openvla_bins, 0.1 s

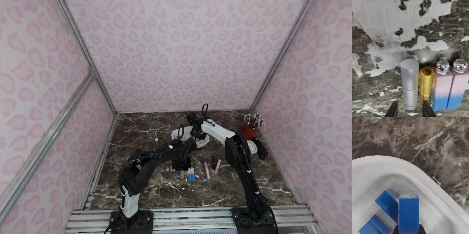R 163 137 1009, 17 40 90, 87 37 -32, 19. L 36 313 846, 8 71 69, 100 -4 -7, 27. Camera 893, -1 -66 -75

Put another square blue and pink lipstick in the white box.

128 128 128 128 128 128 43 128 129 129 128 128 128 73
